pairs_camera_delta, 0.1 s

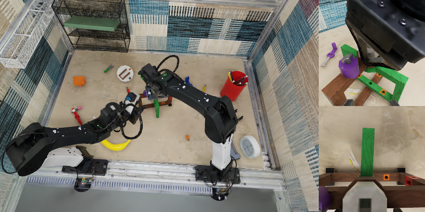R -14 -62 948, -7 6 100, 98 -20 8, 46. L -86 -7 910, 66 -46 60, 72 60 -33, 34. Camera 946, 2 -49 -87

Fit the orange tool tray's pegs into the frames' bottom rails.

R: position x=+0 y=-13 z=-40 rotation rx=+2.3 ry=-2.0 rz=+1.5 grip=-1 | L: position x=+0 y=+0 z=+0 rotation rx=-0.1 ry=-0.1 rz=+0.0 grip=+1
